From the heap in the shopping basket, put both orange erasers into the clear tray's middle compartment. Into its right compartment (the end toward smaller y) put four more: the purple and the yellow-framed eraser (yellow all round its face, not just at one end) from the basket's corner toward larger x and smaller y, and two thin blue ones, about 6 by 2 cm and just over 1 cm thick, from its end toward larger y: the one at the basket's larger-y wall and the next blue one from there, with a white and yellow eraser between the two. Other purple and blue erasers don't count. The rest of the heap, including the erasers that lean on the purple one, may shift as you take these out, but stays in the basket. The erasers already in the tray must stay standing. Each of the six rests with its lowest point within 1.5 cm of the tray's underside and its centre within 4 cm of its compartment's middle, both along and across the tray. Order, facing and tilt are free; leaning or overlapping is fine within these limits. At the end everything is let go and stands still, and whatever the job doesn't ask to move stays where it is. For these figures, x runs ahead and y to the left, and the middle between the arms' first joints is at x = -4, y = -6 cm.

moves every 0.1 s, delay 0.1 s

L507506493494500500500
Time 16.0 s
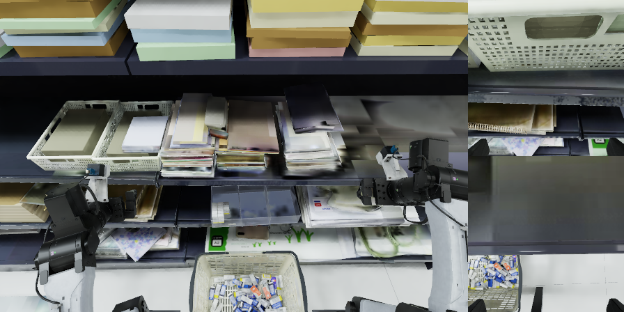C549 R596646341499589546600501499095 L416643341499552586600503499095

L514513487488501500500
L529527471474502501500
L538536458464502501500
L541552452458502503500
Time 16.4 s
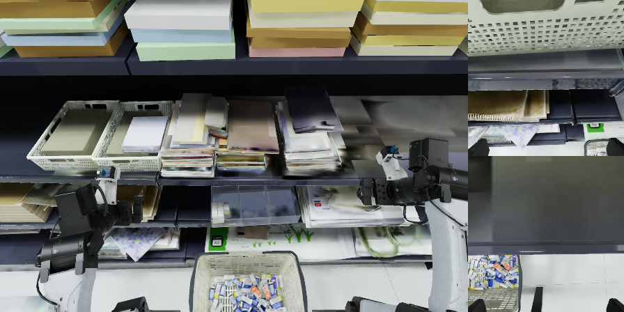C549 R596646341499589546600501499095 L423647338504562578600503493095

L536567447455501506500
L528578451460502509472
L523583458466504511472
L517585469476508512485
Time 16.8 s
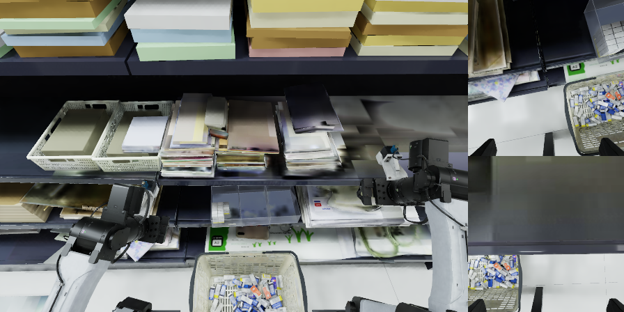C549 R596646341499589546600501499095 L440665325508588547598502478076

L516582481485512511500
L518579491493516509500
L522576499497519507500
L527574503499524506500
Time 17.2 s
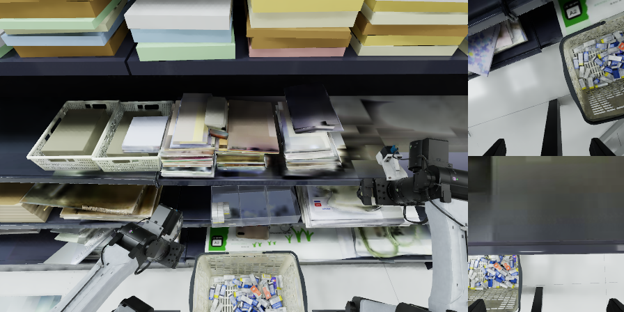C549 R596646341499589546600501499095 L445694316502597525592507462068

L529574505500527506500
L533574505500531505500
L535573506501534504500
L539572507500537503500
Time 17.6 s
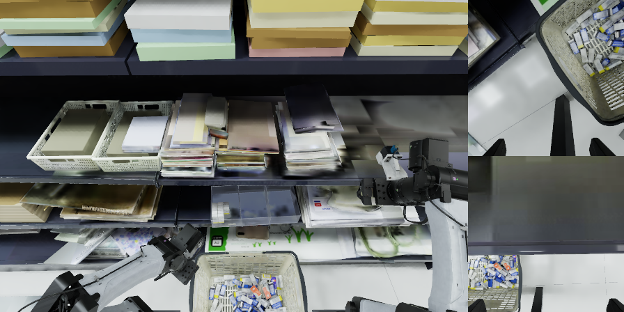C549 R596646341499589546600501499095 L452721313500599516576510436068

L542572506500539502500
L541573505499538501500
L539575502498536500500
L536575504497531500500
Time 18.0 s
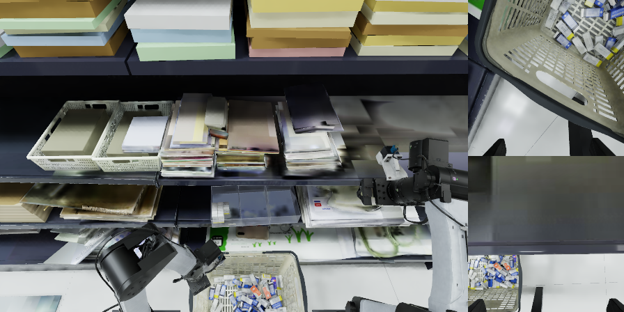C549 R596646341499589546600501499095 L460746311496600509546510412068

L535576504497528500500
L529578502496522501500
L521579498494518503500
L514580496493512504500
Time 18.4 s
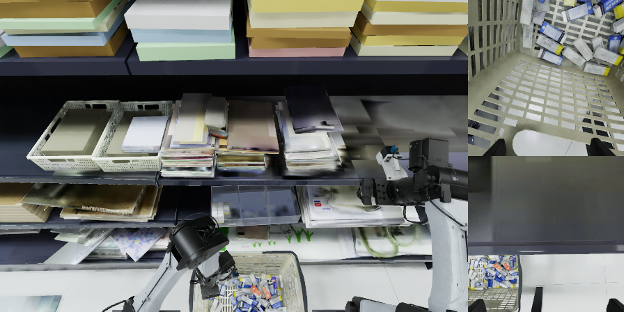C549 R596646341499589546600501499095 L470773313495600506521507402068

L509580495492507504500
L508569496493504502500
L508558497494501499500
L507541497495500498500
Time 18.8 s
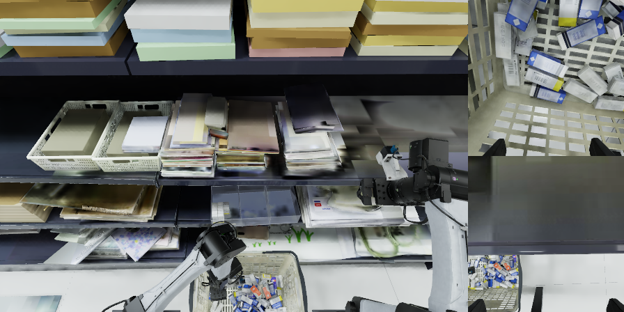C549 R596646341499589546600501499095 L476798315494600503513504401068

L506531497495499497500
L501522494495500498500
L498518492495500499500
L492513489495500501500
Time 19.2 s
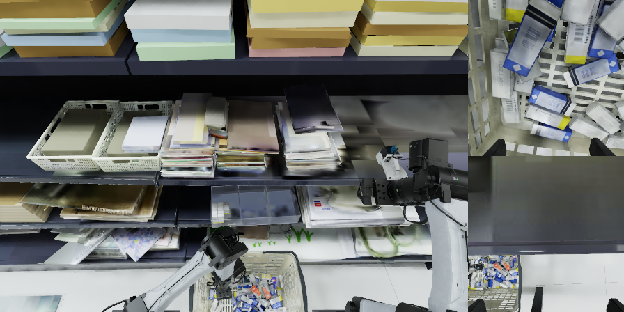C549 R596646341499589546600501499095 L482806318500600503513503401068

L488510488495499502500
L486507488495499503500
L486506488494499503500
L484507487494499504500
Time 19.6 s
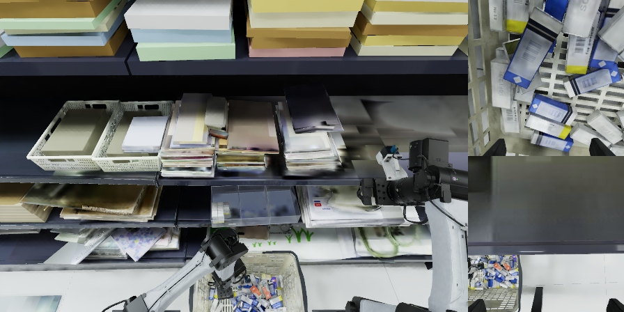C549 R596646341499589546600501499095 L484808318503600504513503401068

L484507487494499504500
L485506487495500504500
L485506487495500504500
L484506487495500504500
L484506487495500504500
L484507486494500505500
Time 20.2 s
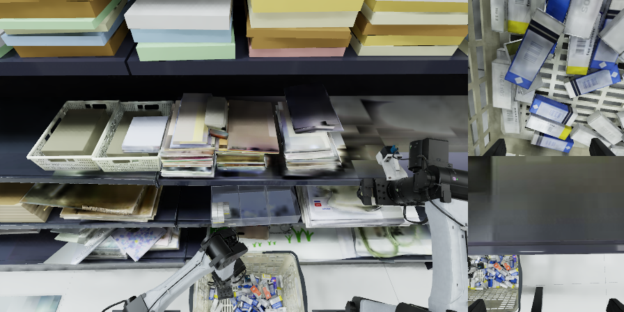C549 R596646341499589546600501499095 L484808319504600504514503401068

L484507486494500505500
L483507486494500505500
L483506486494500505500
L482507485494500505500
L500500500500500500500
hold
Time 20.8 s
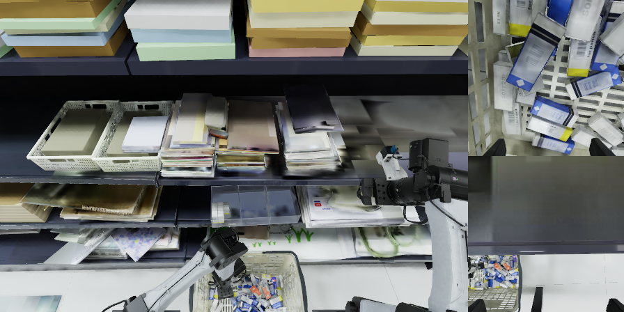C549 R596646341499589546600501499095 L484808319504600504513503401068

hold
L496501497
L494501496
L494501496498500502500
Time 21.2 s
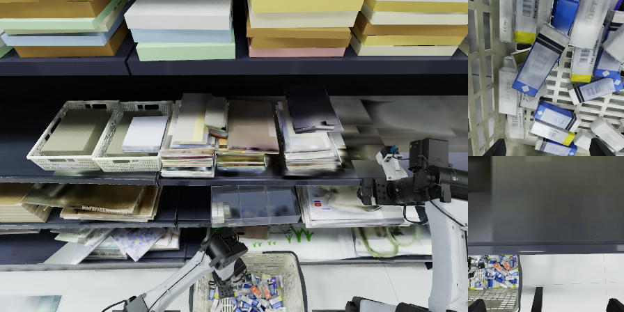C549 R596646341499589546600501499095 L486808320506600505513505401068

L486509490496500505500
L478517485494500508500
L472526481492500510500
L464533476491500512500
L465530476491500511500
L470523481493499509500
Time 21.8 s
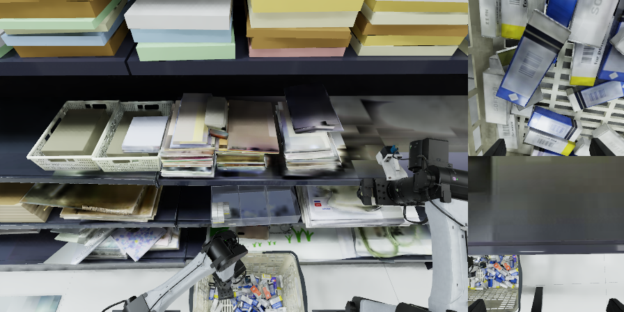C549 R596646341499589546600501499095 L483814318503600503513503401068

L478513486495499506500
L484508490496499505500
L484506490496500505500
L484506490496500505500
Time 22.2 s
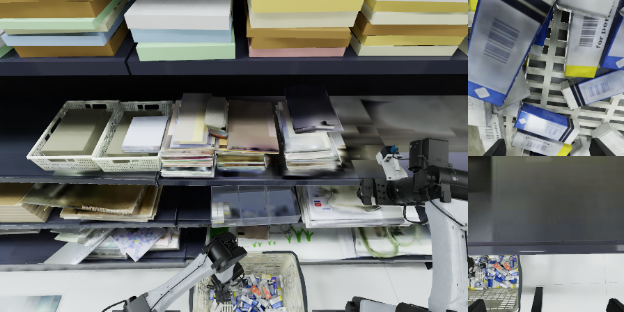C549 R596646341499589546600501499095 L481817317501600501513501401068

L483506488496500505500
L482506488495499505500
L482506488495499505500
L482506488496499505500
L482506487496500505500
L482506487496500505500
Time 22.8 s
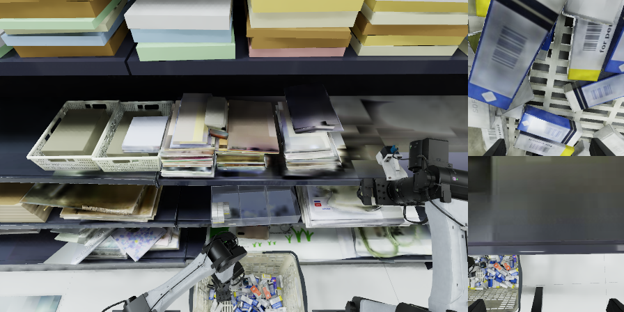C549 R596646341499589546600501499095 L481818317501600502513501401068

L482506487496500505500
L482506487496500505500
L482505487496500505500
L484505488496500505500
L488503492497500504500
L492501495497500503500
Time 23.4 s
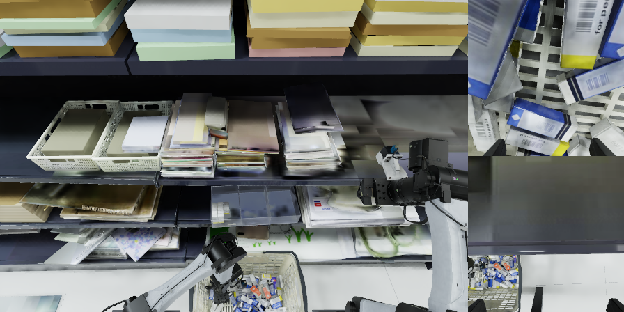C549 R596646341499589546600501499095 L479819315499600500513500401068

L494501497498500502500
L494501497498500502500
L495501497498499502500
L495501497
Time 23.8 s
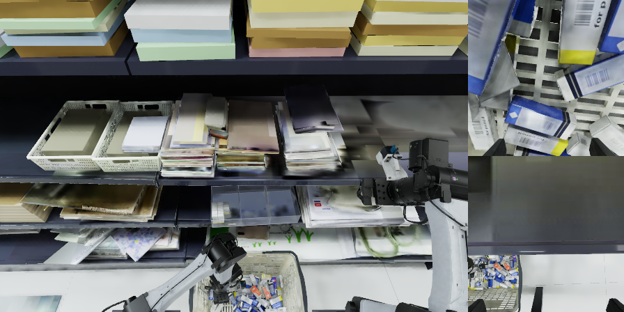C549 R596646341499589546600501499095 L478819315498600499513500401068

L495501497498499502500
L495501496
L495501496
L495501497
L496501497
L496501497
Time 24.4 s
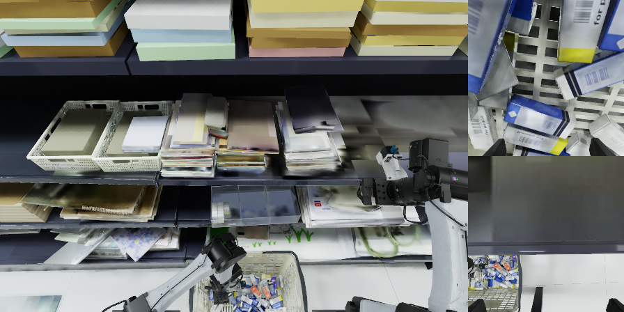C549 R596646341499589546600501499095 L478819315498600499513499401068

L496501497
L496501498
L496501497
L496501497
L496501497
L496501497
L496501497
L497501497
L498501498
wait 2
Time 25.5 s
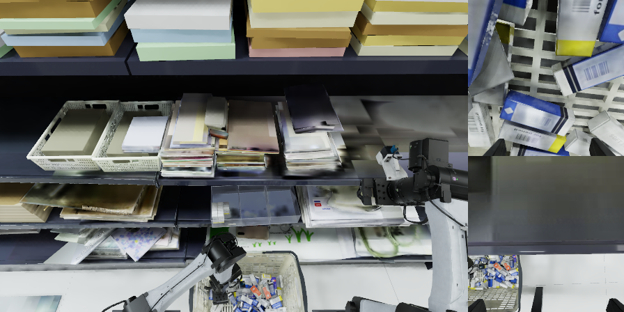C549 R596646341499589546600501499095 L477819314496600498513498401068

hold
L504500502500500499500
L507501505501500499500
L509501507502500498500
L509501506
L505500503
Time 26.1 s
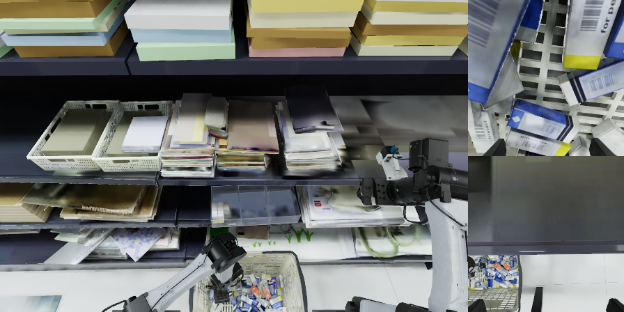C549 R596646341499589546600501499095 L479819316498600499513499401068

L502500501
hold
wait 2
L501506499
L501512499
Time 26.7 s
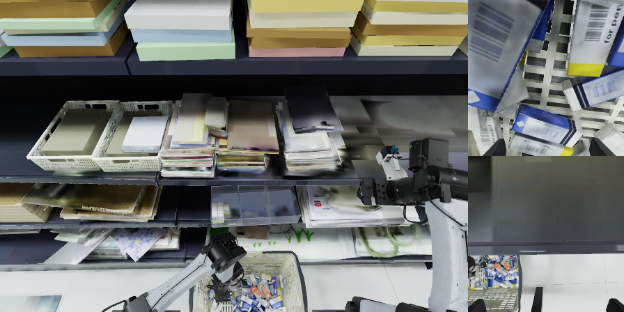C549 R596646341499589546600501499095 L480819317498600499513500401068

L501514499
L500512499
L501506498500505500500
L503503499500510499500
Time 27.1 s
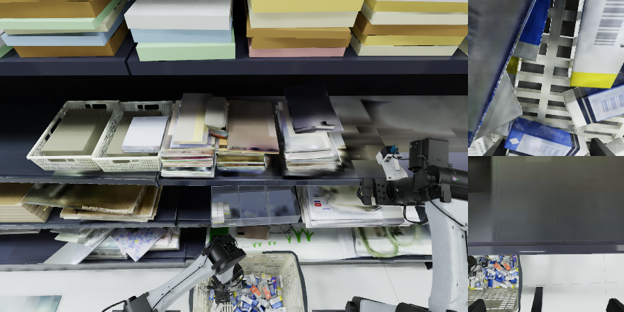C549 R596646341499589546600501499095 L479823316498600499514499401068

L505500499500517499500
L506500499500522499500
L506500500500518499500
L505500500500513499500
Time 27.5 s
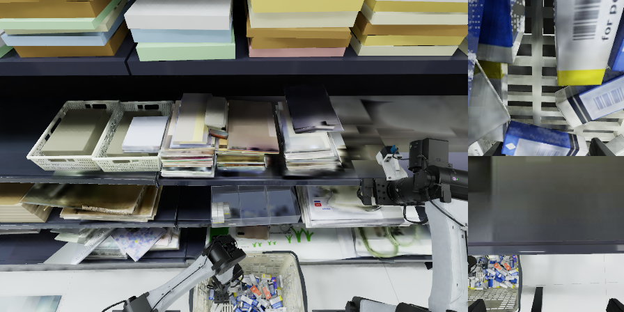C549 R596646341499589546600501499095 L479824317498600499501499400068

L505500499500508499500
L504500499500505499500
L504500499500504499482
L504500499500503499482
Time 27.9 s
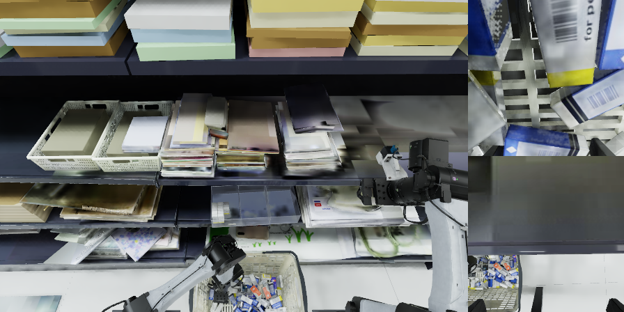C549 R596646341499589546600501499095 L480824317498600499495499400064

L504500499500503499489
L504500499500502499491
L508498502501502498491
L512495505502502498492
L513485506502502497490
L514476507502502497490
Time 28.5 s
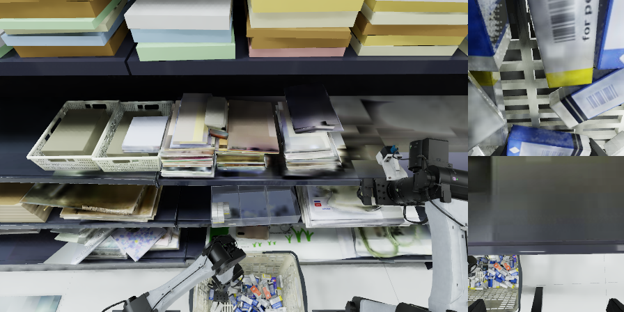C549 R596646341499589546600501499095 L480824317498600499494499400059

L517464508503502496490
L521455510503501496490
L526449510503501495490
L527445508503500495490
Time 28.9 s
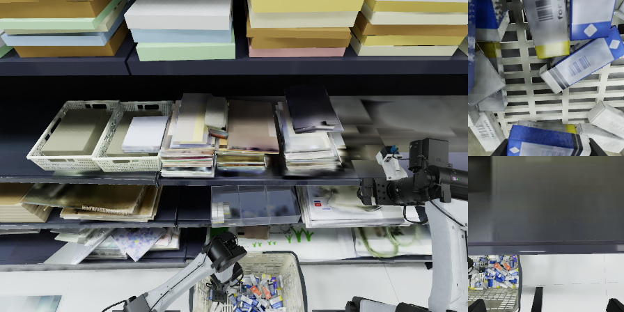C549 R596646341499589546600501499095 L478815315496600498494498400058

L526452506503500496490
L523461505502500496490
L510480501500500499490
L495494496498500503490
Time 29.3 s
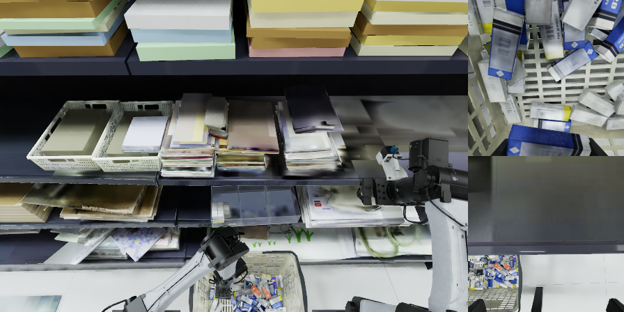C549 R596646341499589546600501499095 L483803316499600500493500400058

L494498495497500503490
L498498497
L501498499
L503498500
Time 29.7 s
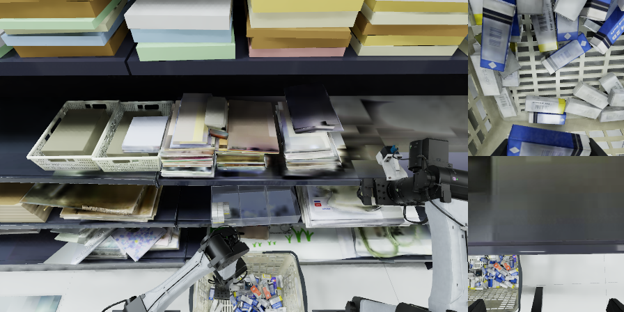C549 R596646341499589546600501499095 L481802315496600498493497400058

L504498501
L504498501
L504498501
L504498501
L504498501
L504498501
L504498501
L504499501
L504499501
L504499501
